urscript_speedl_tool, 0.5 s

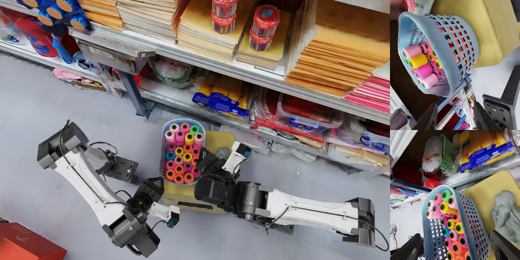R 52 772 189, -22 57 79, 73 63 -25, 87. L -127 812 105, 30 73 61, -51 66 -55, 46. Camera 705, -1 94 34, 100 1 0

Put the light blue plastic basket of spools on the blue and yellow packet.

speedl(in_tool([-0.073, 0.032, -0.013, 0.00, -0.18, 0.02]), a=5) # right
rq_move(17) # right
speedl(in_tool([0.000, 0.001, 0.000, 0.00, 0.00, 0.00]), a=5) # left
rq_move(135) # left
